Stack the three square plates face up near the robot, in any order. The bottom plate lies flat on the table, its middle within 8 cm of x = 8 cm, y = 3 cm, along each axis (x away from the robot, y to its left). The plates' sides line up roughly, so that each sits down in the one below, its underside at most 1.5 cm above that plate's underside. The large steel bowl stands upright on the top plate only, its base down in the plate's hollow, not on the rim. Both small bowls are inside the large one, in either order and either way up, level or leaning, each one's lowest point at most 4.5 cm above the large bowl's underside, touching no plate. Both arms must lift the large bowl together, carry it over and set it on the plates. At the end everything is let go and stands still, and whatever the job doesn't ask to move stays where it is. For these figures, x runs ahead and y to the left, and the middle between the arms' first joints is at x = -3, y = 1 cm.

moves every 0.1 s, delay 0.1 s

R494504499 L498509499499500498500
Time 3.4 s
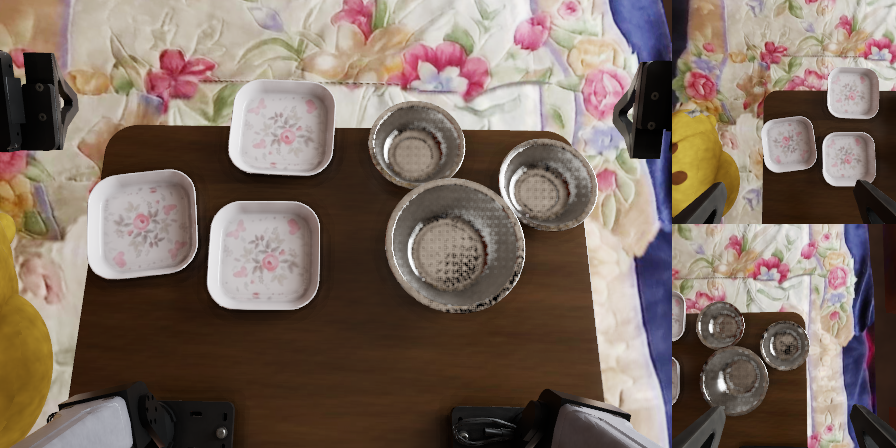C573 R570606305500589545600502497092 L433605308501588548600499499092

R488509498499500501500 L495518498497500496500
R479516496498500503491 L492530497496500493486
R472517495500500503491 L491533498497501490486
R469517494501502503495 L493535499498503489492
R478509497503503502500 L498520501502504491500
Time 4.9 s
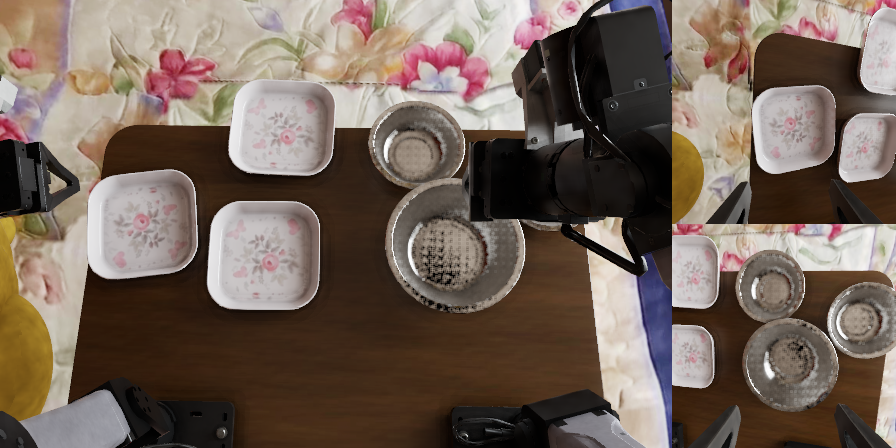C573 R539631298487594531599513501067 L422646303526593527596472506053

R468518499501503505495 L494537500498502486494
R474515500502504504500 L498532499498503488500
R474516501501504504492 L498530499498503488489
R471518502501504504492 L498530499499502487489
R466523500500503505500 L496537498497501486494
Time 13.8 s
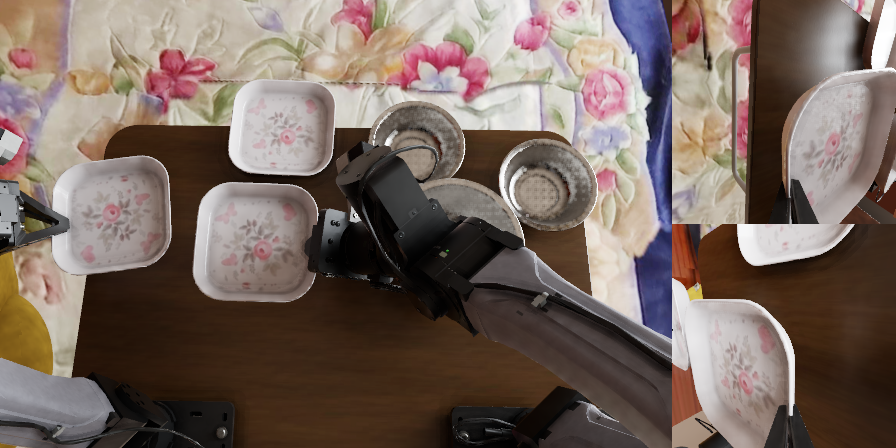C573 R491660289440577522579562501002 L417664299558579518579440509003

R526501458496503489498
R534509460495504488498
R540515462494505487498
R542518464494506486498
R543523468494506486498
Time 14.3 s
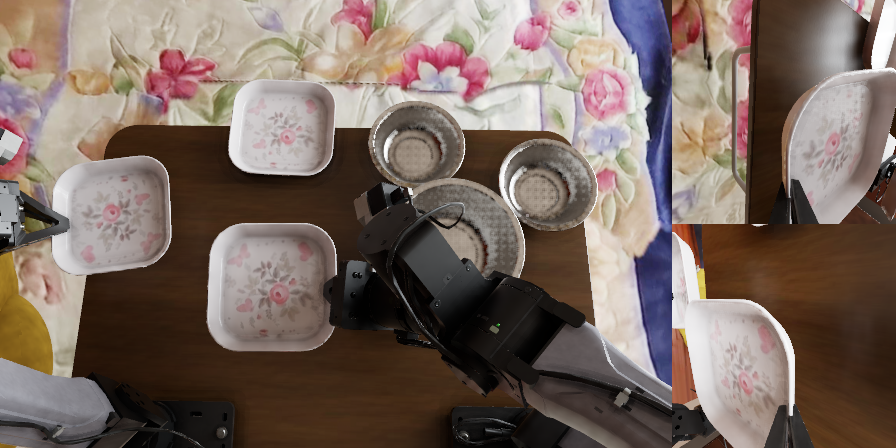C573 R500657274443579522581558504002 L417664299558579518579440509003

R545528472494505486498
R538527481494505487498
R533528485495505488498 L503501498
R528529490496504489498 L508501496500501501498
R524532493497504490498 L512501494
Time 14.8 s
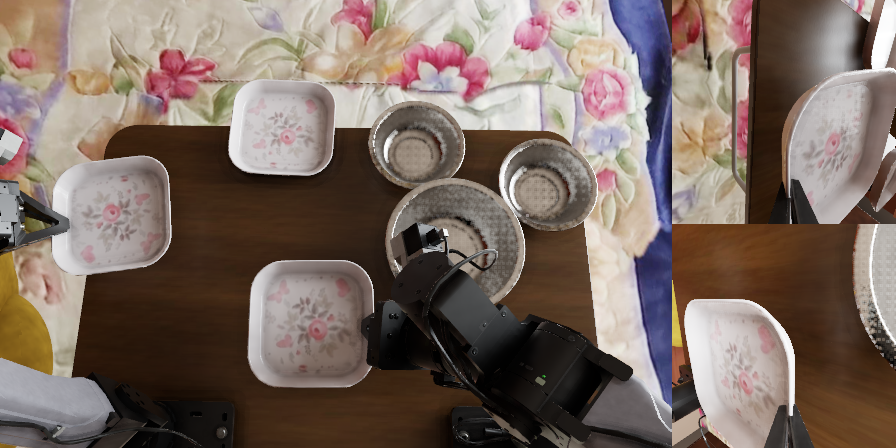C573 R509664266449583521585552501002 L417664299558579518579440509003

R518531496497503492498 L516501493
R511524499499502494498 L523501490500501502498
R506516503500502496498 L530502488
R503509505501502497498 L536502486499502502498
R502505505501502497498 L535502487499502502498
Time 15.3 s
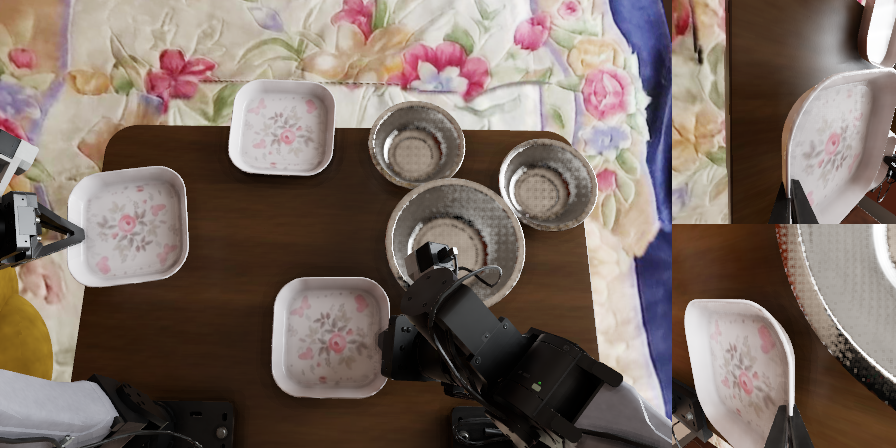C573 R513672264452586519587549499002 L425663294557580518581442507003

R503504504501502497498 L534503487499502502498
R505505503500502496498 L535504486
R505505503500502496498 L536504486499501502498
R505506502500502496498 L536504486
R505505502500502497498 L536503487500500502498
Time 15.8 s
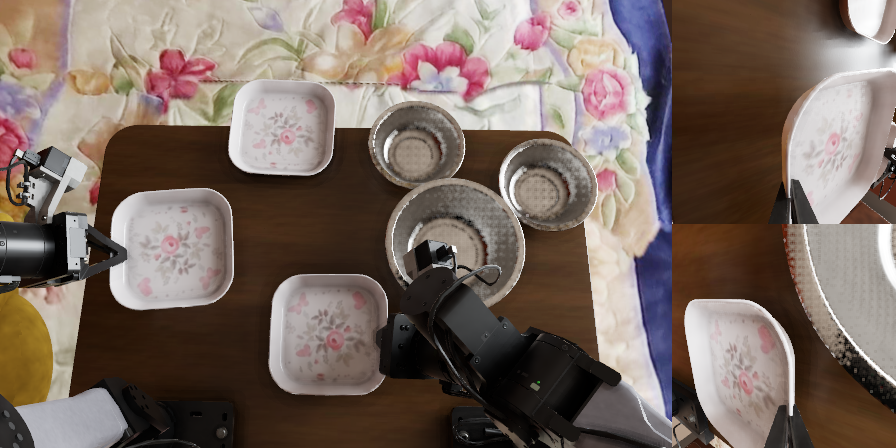C573 R513672265453586520587548499002 L439662287555582515583444504003

R503503502 L535504486500500501498
R502501501500501499515 L535504486499500501498
R501501501500501499515 L535504487
R502498500500500500513 L535504487499499501498
R504495500 L535504488
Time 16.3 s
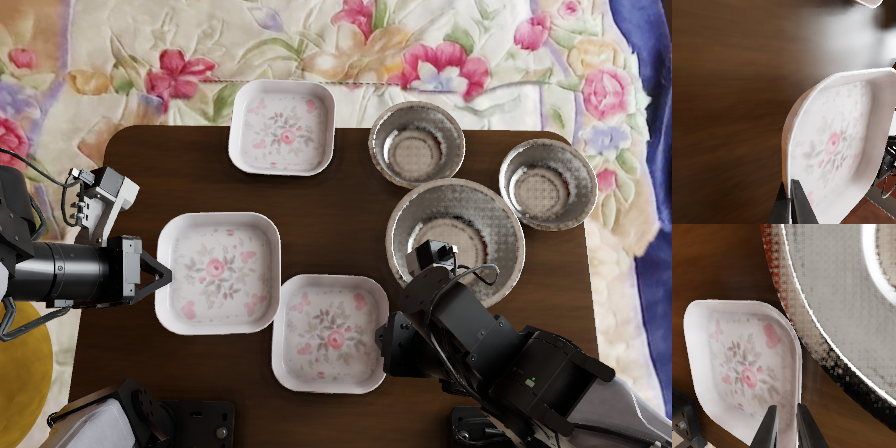C573 R514673265455587520588547498016 L453662281553584513585447500003

R508486499 L535504488499498501498
R511477497 L533505489498497501498
R512464495499498499506 L530506491498496501498
R512455495498497499506 L525508493498495502498
R510461491496497499500 L517509497499494502498
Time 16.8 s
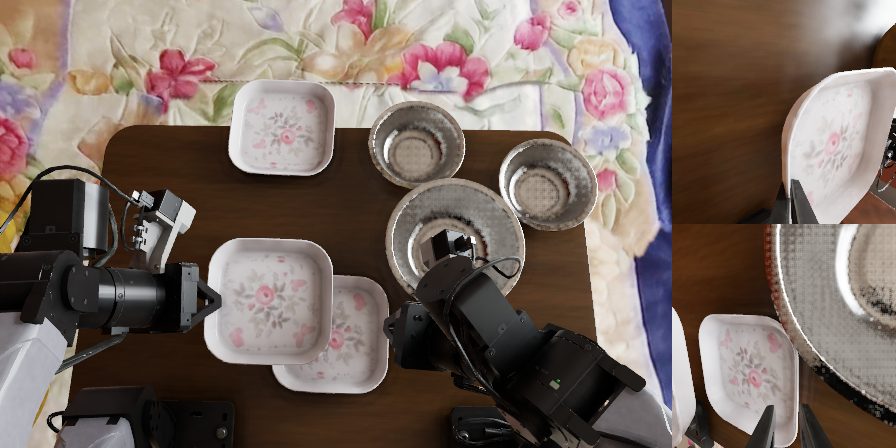C573 R517664269455585526588548497021 L468661273553584509585447497003

R517468493494496498506 L516509499500494503498
R523472495493495497506 L518509500501495503498
R523474497494495498500 L517508501502496503498
R523476499495493499507 L521509501502495503498
R523484499494491500507 L523510501503495503498
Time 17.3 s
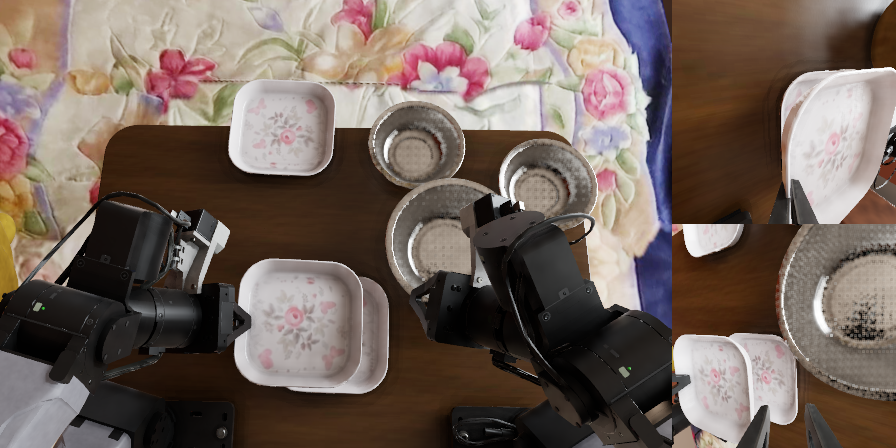C573 R525652275458586530589546494030 L475663268551586506586449498003

R523487501494491500500 L525510501503496503498
R511489494495489502500 L516508508504493502498
R502488491496488503500 L514510512505492501498
R499488490497489504500 L513513512505493500498
R500488492497493504500 L513514510505495500498
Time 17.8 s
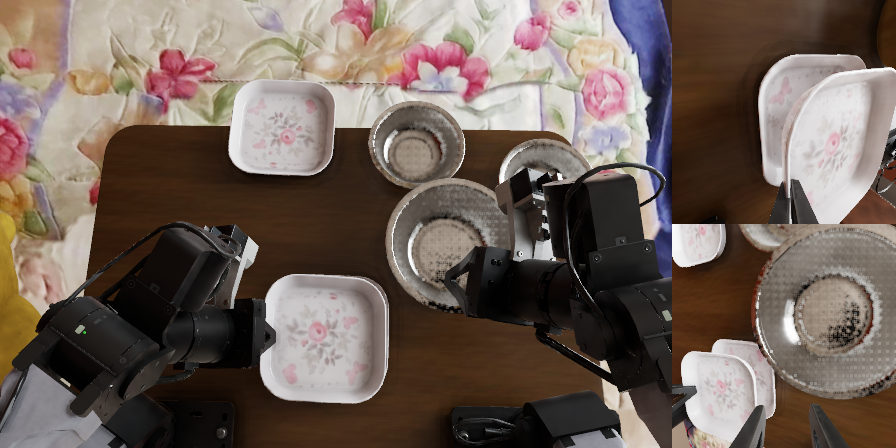C573 R534650278460588526590543494033 L482666264548587504588452498003

R497489492497494504500 L510514512506496500498
R493491490496494504500 L508513514507496499498
R492491490496495505500 L506513514507497499498
R493491490497496505500 L506512513506497499498
R493491490497497505500 L506509513506498499498
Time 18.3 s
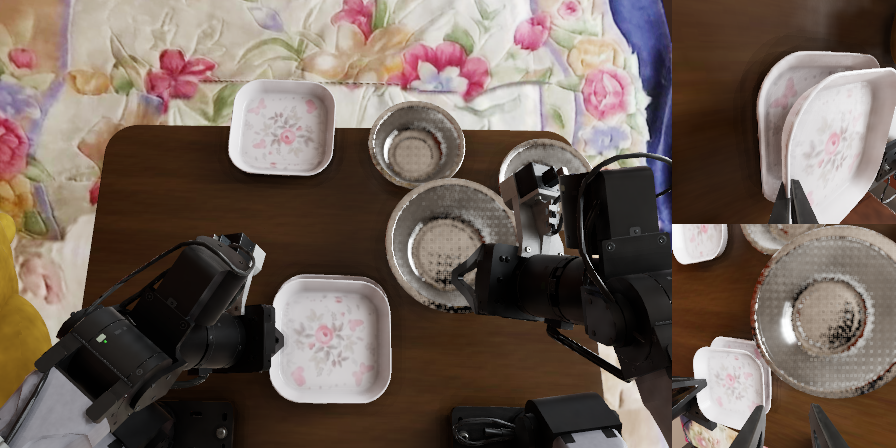C573 R535650279460588525590542497033 L483670264548587506588452500003

R493491490497497505500 L506510513506498499498
R494493492497498504500 L506511512506499499498
R496496493497498503500 L505509511506499499498
R498498495 L505506511506499499498
R499499498 L505503511506499499498
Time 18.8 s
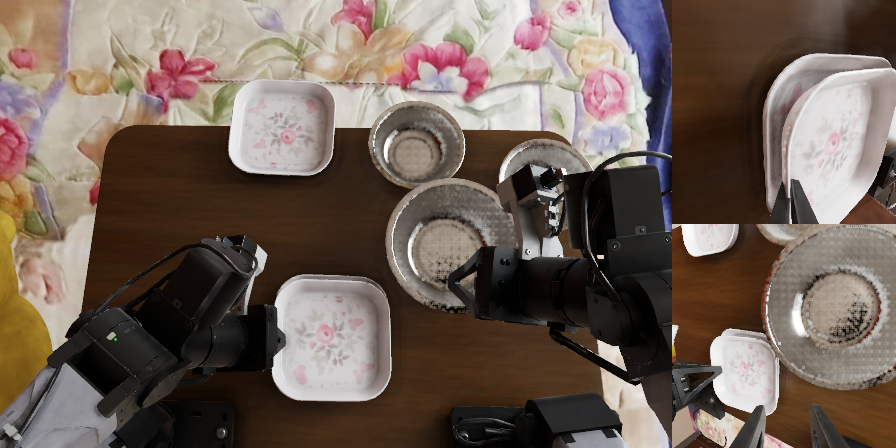C573 R533648277455587521589546498033 L483673264548587506588452500003

L505504511506499500498
L504504510505499500498
L504504510506499500498
L504502509505499499498
L504500508504499499498
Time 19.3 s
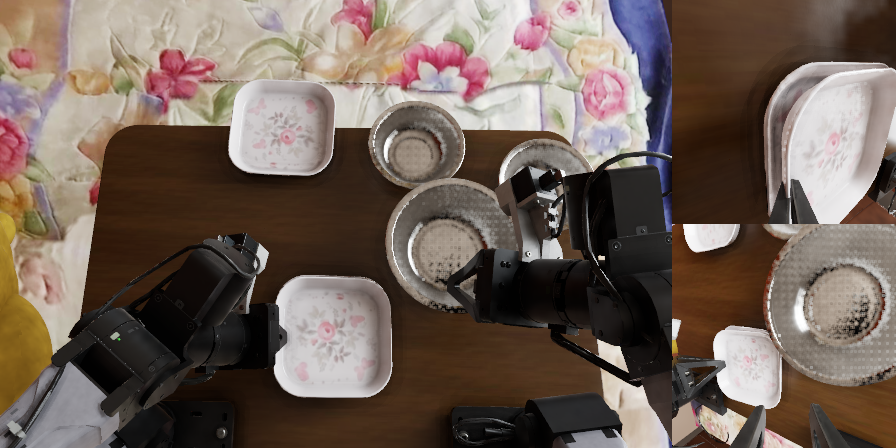C573 R533648276455587520588547498033 L483674265548587509588452499003

L503499506503499499498
L502499504
hold
hold
hold
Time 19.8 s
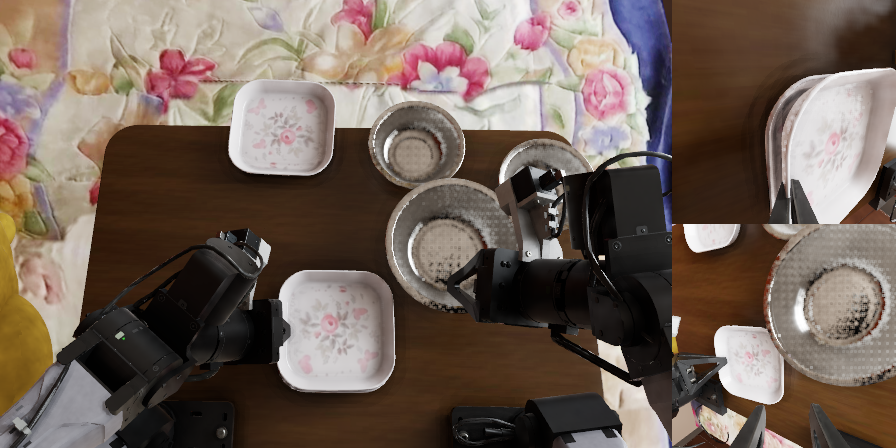C573 R533647276455587521588547498033 L484674267548587511587451498003

L499501498
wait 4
R497501507 L501499499500500500514
R493502513501501499500 L503498499500500500510
R485504525500501498500 L501496499500500500509
R479505536501501497500 L498493501
R478504543502503497500 L496491502
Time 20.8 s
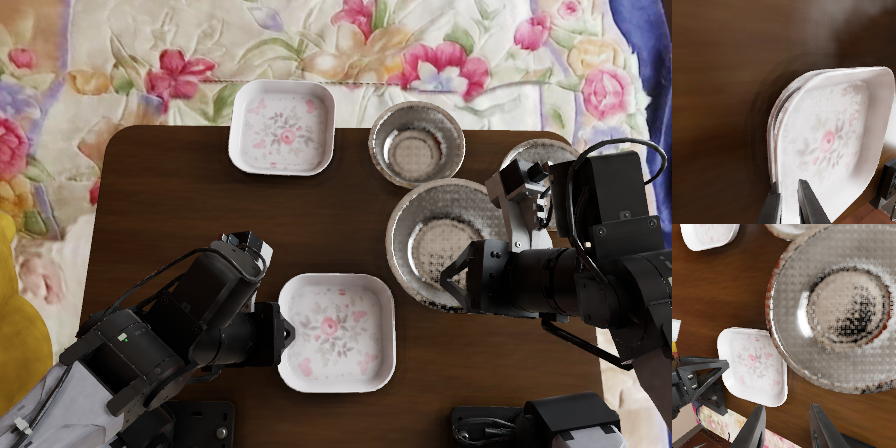C573 R530649280455588516589545499033 L485674266548587510588452499013

R478504546503505497500 L492484502
R478503547504505497500 L488477504
R476502548504504498500 L487470505
R482503538504504498500 L491474501500503499500
R482504536503504498500 L484476501499505499506
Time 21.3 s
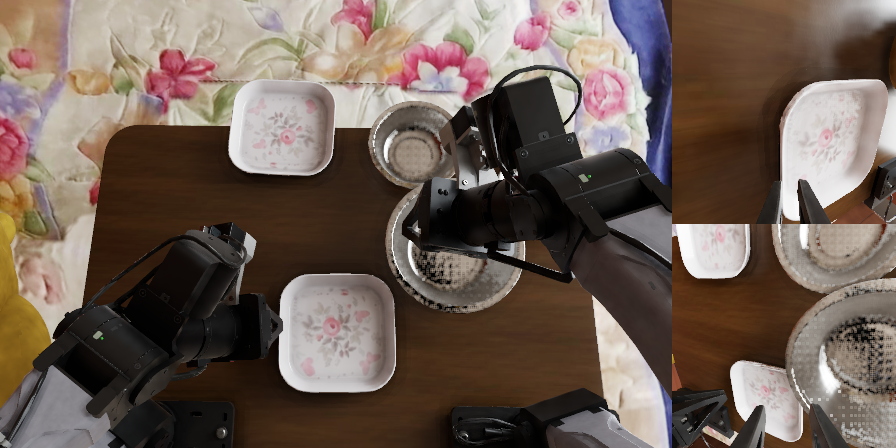C573 R521652296459590514591542497033 L480668269547587514588452501013

R481504536503504497500 L477477503498505500506
R476505542502503497500 L470473508499505499500
R482505534502503498500 L480476503499508499500
R483506532502504498500 L479479501499510498507
R482506532501504497500 L477480502498510498507
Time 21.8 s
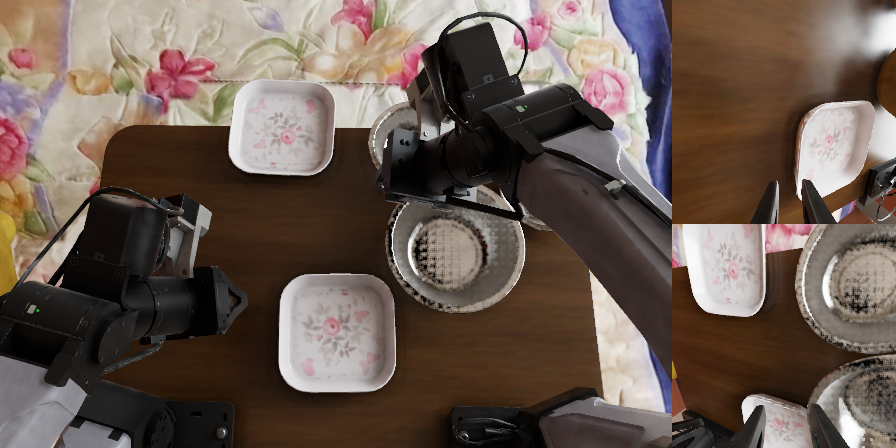C573 R514654308461591515591540496033 L470662274545588515589454503021

R477506538501503497500 L470477508499507497500
R480507532501502497500 L478478506500509497500
R482509529500503497500 L480478505500510496508
R482511529500503496500 L478477505500510496508
R480513532499503496500 L472474510500507496505
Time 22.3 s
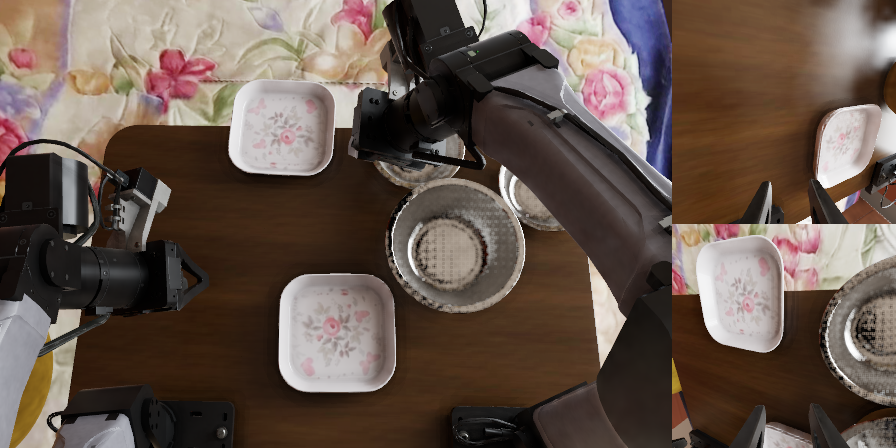C573 R506655322462591515592539496033 L457657281544589513589455504032

R484514524498502496500 L479478506501507496500
R490522515498502495500 L488481501500508495500
R494527507497503495500 L494485497499507495500
R495530505497503495500 L496485498499505495500
R494528507499502496500 L497486498499503495500
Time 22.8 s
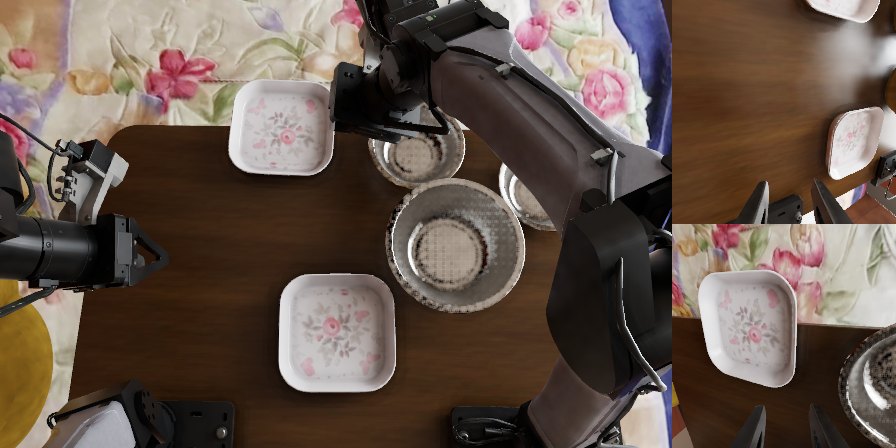C573 R502661329465593513593536495033 L448652285544589513590456500032

R494522508500502497500 L498487498499503495500
R494517507501502497500 L501489497498502495500
R495516506501502498500 L503490496498502495500
R496515504501502498500 L504491495498501495500
R497516503501502498500 L504491496498501495500
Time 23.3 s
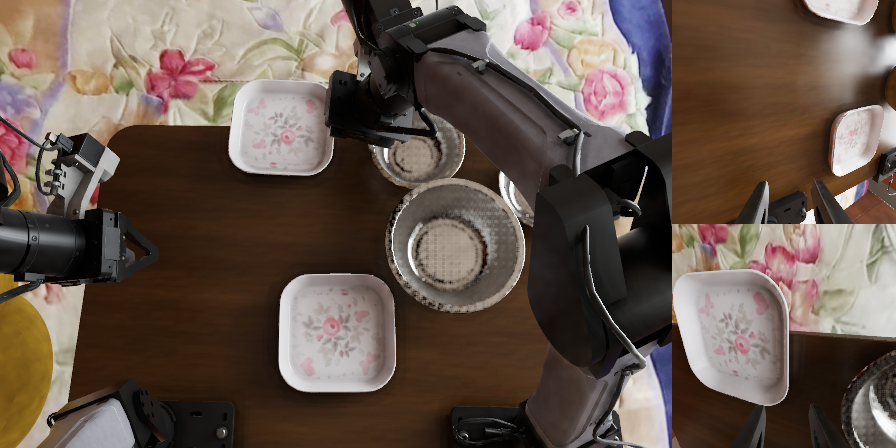C573 R501666330466593512593535494033 L446651286544589512590455498032

R497518501501502497500 L504491496498501495500
R498520500500502497500 L504491496498500495500
R499520497499502497500 L505492496499500495500
R500520495498502497500 L505495496499500496500
R501518494498502496500 L504497497499500497500
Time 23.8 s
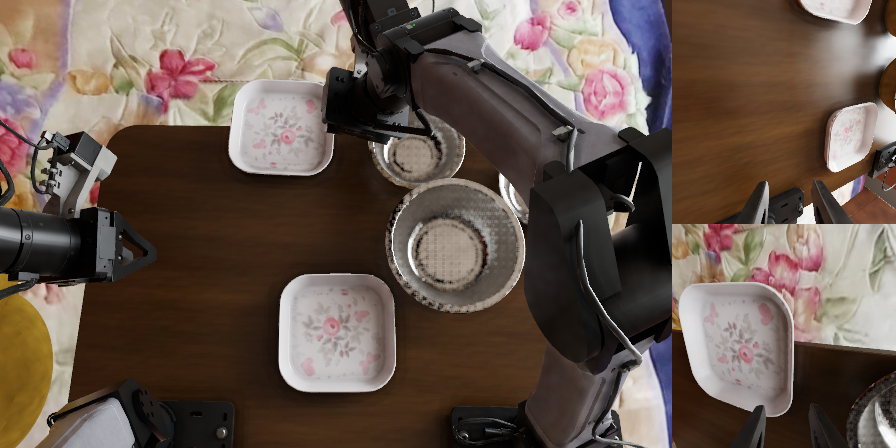C573 R500667332465593515593536495033 L447650285547587511588453498032

R501518494497502496500 L502498499
R501518494497502496500
R501518494497502496500
R501515494498501497500
R501509496
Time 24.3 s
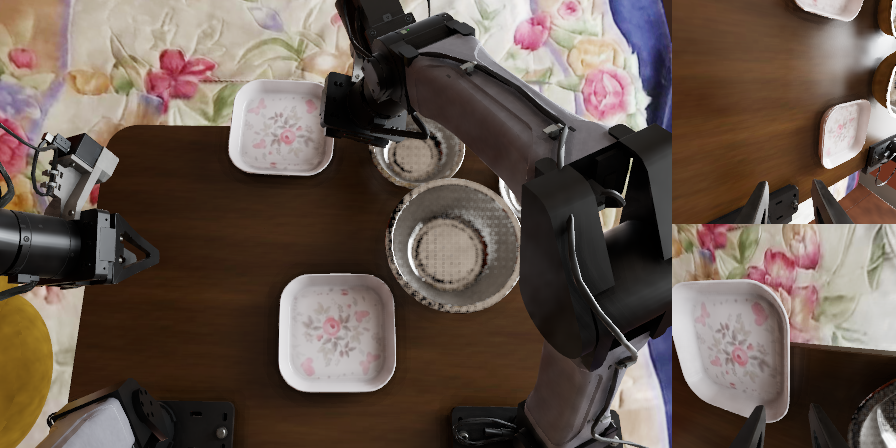C573 R500671331468594513594533494033 L448649285549587511587451498032

R501503499
hold
hold
hold
hold
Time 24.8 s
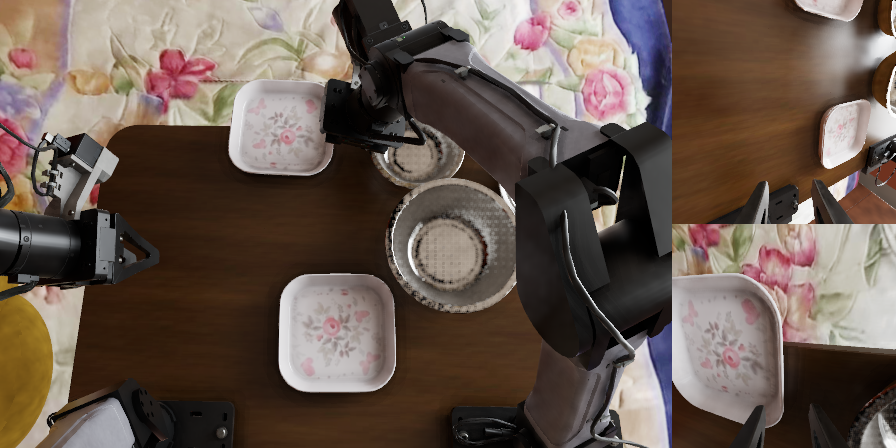C573 R501672331469594514594533493033 L448649285549587511587451498032

R498503500
R496506501
R495509501
R494511500
R495512500
R495511501
R496510501500500500493
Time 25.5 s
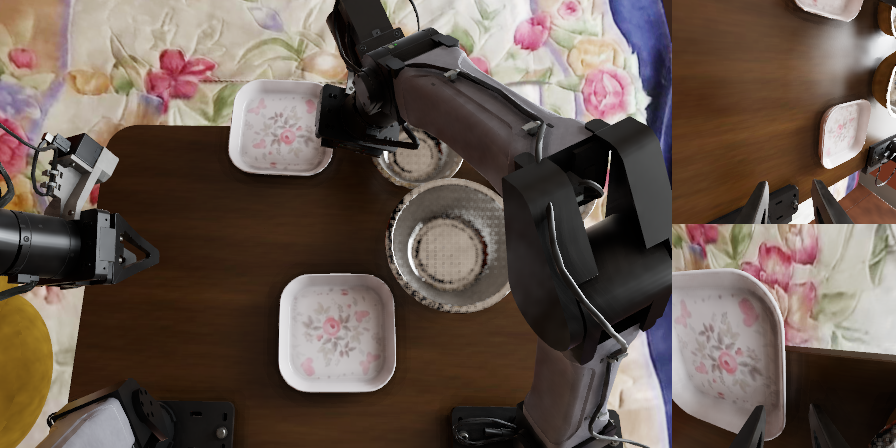C573 R499675331469594513594533493033 L448649285549587511587451498032

R495510501500500500493
R496508501500500500490
R496507501500500500494
R497504501500500500493
R498502501
